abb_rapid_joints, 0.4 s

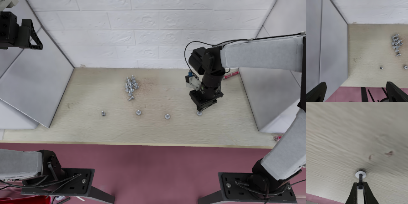R joints 26 102 66 -56 -2 -1, 266 -172 38, -5 1 -100, 46 -89 -4, 11. L joints 14 76 98 -83 5 11, 274 360 312, 50 3 -87, 2 -100 -2, 92. Camera -83 -5 556, 59 3 -81, 3 -100 -2
T_ROB_R: MoveAbsJ [26.0,102.4,66.3,-56.3,-2.1,-1.0], vmax, fine, tool0;
T_ROB_R: g_MoveTo 11.0;
T_ROB_L: MoveAbsJ [13.6,75.8,98.3,-83.1,5.2,11.4], vmax, fine, tool0;
T_ROB_L: g_MoveTo 92.2;

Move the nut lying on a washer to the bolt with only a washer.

T_ROB_R: MoveAbsJ [26.0,104.0,66.7,-56.6,-2.3,-1.1], vmax, fine, tool0;
T_ROB_R: g_MoveTo 7.2;
